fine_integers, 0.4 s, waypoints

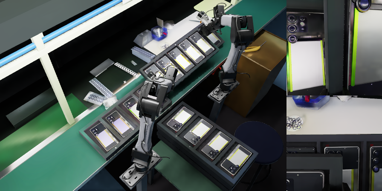R 345 -542 170, 67 -7 -74, -3 -100 7, 16. L 236 -40 101, 49 -29 -83, -10 -96 28, 18. Camera -356 670 1236, 44 -43 -79, -70 -71 -1
34539,-54243,17042,28622,-24,11003,1564,23615,-3971,10076,27476,-292,7364,1781

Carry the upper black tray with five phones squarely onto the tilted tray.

36783,-66498,16388,28766,-8,12483,0,25340,-16055,9848,27495,-162,9079,0
